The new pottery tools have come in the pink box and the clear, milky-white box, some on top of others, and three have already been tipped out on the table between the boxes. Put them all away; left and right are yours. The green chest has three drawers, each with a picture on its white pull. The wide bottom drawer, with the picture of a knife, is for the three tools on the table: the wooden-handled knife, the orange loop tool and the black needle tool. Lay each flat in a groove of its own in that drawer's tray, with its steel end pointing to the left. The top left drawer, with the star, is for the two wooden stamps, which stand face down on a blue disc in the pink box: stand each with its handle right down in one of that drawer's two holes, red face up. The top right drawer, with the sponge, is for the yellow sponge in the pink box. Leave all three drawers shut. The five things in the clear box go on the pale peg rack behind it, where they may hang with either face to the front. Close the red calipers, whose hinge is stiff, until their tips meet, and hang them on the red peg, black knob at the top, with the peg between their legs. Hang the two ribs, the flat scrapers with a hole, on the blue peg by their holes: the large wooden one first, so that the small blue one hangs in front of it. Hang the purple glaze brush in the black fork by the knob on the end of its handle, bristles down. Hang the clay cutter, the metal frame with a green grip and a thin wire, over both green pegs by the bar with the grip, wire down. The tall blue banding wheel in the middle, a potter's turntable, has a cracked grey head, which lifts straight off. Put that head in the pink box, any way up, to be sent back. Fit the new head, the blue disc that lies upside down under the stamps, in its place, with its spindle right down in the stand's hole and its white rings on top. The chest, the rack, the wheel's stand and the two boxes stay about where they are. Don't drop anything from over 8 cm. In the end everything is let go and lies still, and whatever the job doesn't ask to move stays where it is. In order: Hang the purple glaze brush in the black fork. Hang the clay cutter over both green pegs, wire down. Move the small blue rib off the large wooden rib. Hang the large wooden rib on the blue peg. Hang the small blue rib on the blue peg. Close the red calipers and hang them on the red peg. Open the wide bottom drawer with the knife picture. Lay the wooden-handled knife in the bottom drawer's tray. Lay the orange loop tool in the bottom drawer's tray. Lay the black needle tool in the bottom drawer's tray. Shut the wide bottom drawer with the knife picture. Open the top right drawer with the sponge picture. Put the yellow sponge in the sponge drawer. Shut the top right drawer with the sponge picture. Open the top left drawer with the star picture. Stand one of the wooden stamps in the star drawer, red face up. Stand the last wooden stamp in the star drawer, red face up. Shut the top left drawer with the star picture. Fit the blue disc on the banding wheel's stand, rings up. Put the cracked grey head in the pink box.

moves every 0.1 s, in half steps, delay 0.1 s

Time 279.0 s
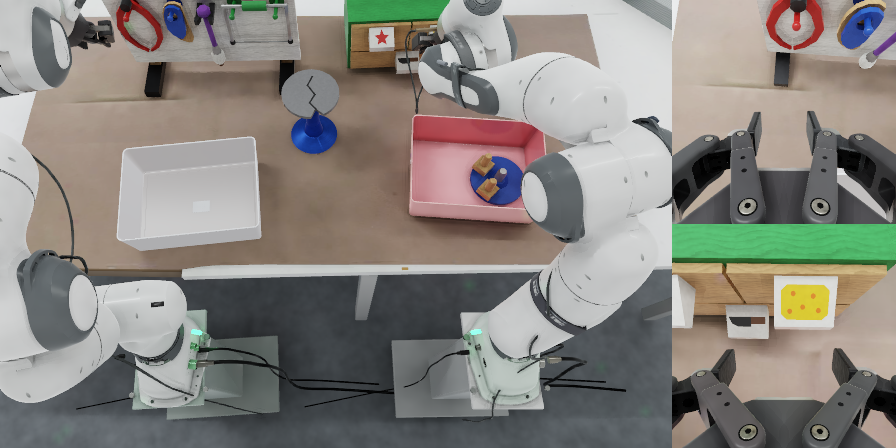C568 R560740464496588547600501506087e591648326 L378695430496587550600500508044e398647279

R424512468
R433512475
R426514480499506496500
R421514488499506496500
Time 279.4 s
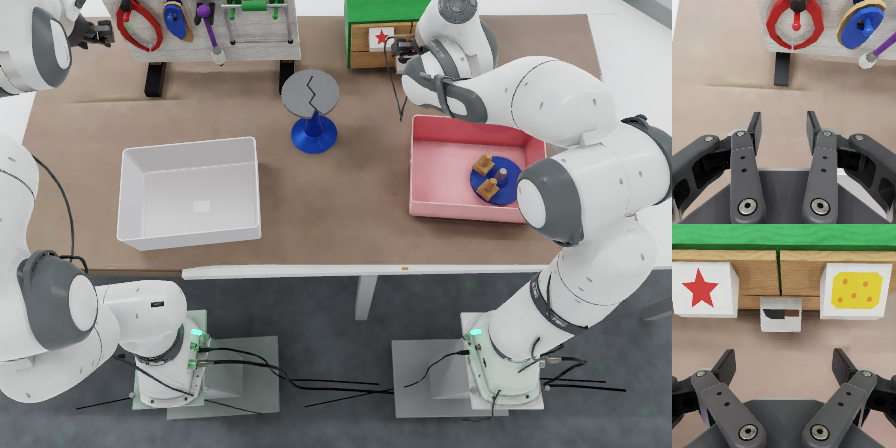C568 R547741460495588547600502507087e589649326 L378695430496587550600500508044e398647279

R428510493499506496500
R422512496
R420512497
R430510497501504496500
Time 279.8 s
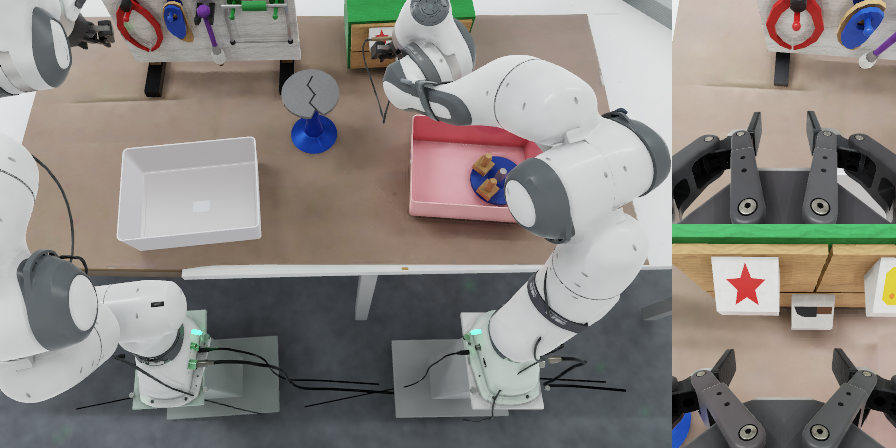C568 R537742460496589546600502506087e585650328 L378695430496587550600500508044e398647279

R452508496503504496500
R478504495503504496500
R498506512503506496500
R504508529503506496500
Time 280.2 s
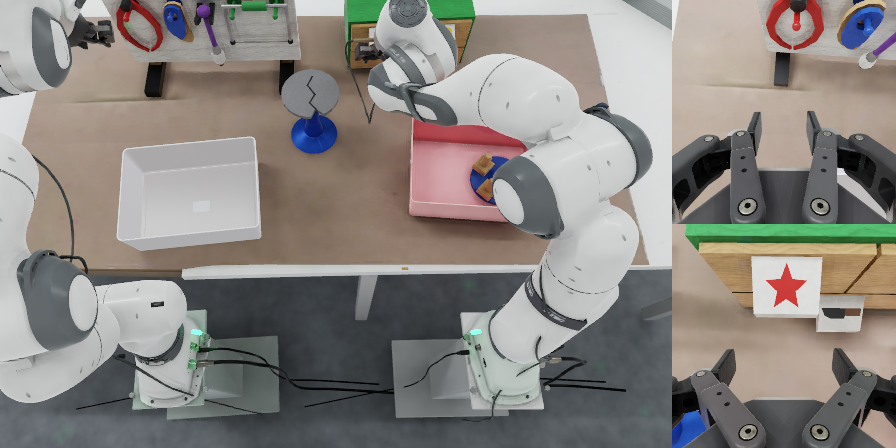C568 R528744461495589546600502507087e582652331 L378695430496587550600500508044e398647279

R504510543503506496500
R506514549501504496500
R505514541
R502514534
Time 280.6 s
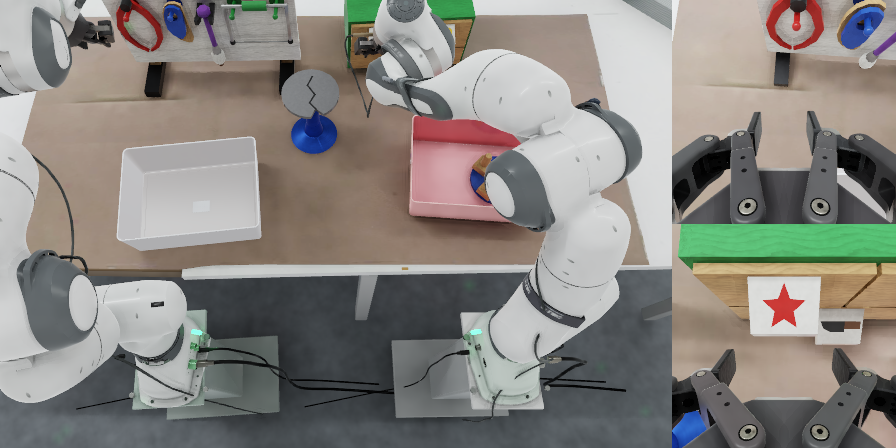C568 R529745466496588547600501505087e580655335 L378695430496587550600500508044e398647279

R499510526
R498506518
R498504514
R497502508
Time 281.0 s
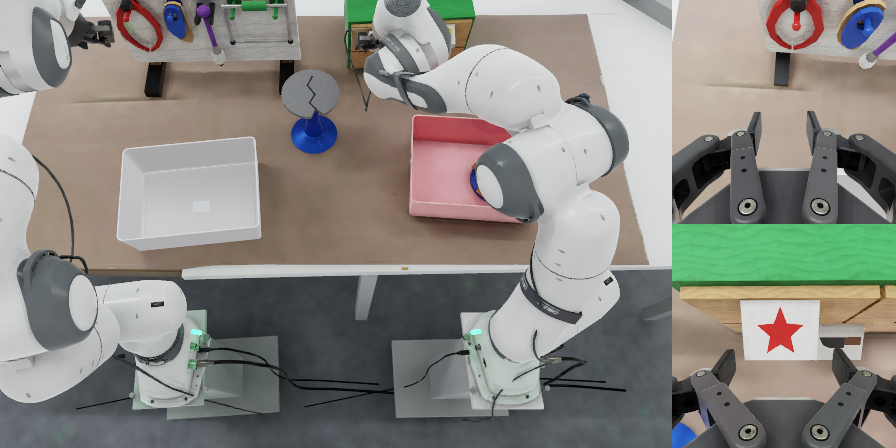C568 R529746472498588547600500504087e579657339 L378695430496587550600500508044e398647279

R497502506
R497504506
R498504502
R498504502
